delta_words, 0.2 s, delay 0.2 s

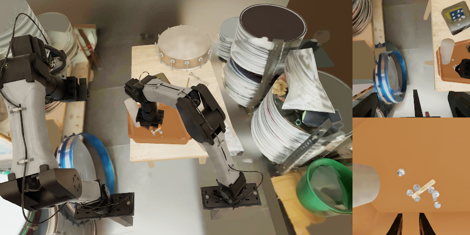R -115 781 454, -4 100 -7, 99 3 -12, 23. L -335 527 428, -2 88 47, 100 -2 8, 92. Camera 833, -1 84 54, 100 1 0

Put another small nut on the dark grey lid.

R right 6 down 13 near 8 tipnear 1 cw 1 tipright 2 open 1 L right 0 tipaway 0
